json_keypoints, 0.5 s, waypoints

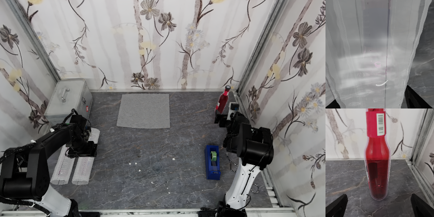R 502 -408 93, 98 0 -19, 0 -100 -2, 94. L 279 310 40, 5 -1 -100, 0 -100 1, 75. Camera -120 -48 891, 63 -1 -78, -1 -100 1
{"right": {"points": [383.9, -408.4, 116.0, 501.8, -351.3, 94.2, 501.7, -465.0, 92.4]}, "left": {"points": [273.4, 311.2, 159.7, 278.9, 262.8, 40.2, 279.2, 357.8, 39.5]}}

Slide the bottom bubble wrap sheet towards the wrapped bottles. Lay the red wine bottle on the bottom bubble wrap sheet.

{"right": {"points": [384.0, -408.4, 116.0, 501.9, -351.3, 94.4, 501.8, -465.0, 92.6]}, "left": {"points": [272.4, 284.5, 196.0, 272.9, 226.8, 76.4, 272.1, 340.5, 75.6]}}
